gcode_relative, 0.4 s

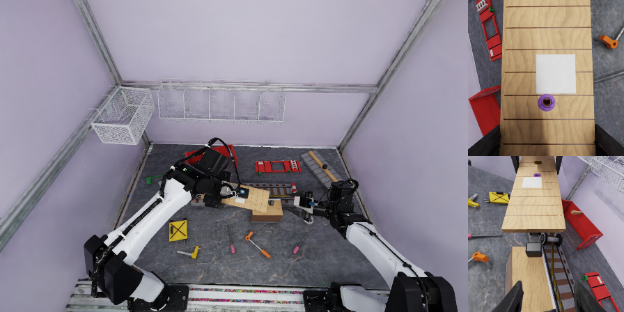R 294 -146 188, 34 90 -29, 89 -20 41, 48. L 305 84 225, 31 -37 -87, -90 17 -40, 80. Camera -51 50 859, 64 1 -77, 3 -100 1

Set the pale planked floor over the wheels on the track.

T1 G91 G1 X-0.4 Y-0.1 Z-0.2 A0.3 B0.0 C0.1 S49.0
T2 G91 G1 X0.4 Y1.0 Z0.5 A0.1 B0.1 C0.3 S38.9
